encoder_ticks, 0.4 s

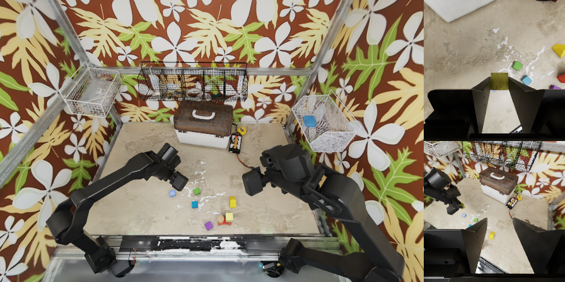R joints -12 67 99 -73 16 14, 217 -210 388, 70 34 -63, 43 -90 -1, 47. L joints 16 98 84 -53 -2 -4, 308 111 148, 31 -22 -92, -59 -81 -1, 27. Camera -76 -59 881, 63 0 -78, 0 -100 0
1912,2807,3171,1215,2230,2206,47,2231,3167,3007,1443,2024,1997,27

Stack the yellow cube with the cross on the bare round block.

1912,2807,3171,1215,2230,2206,47,2148,3226,3078,1432,2052,2066,20
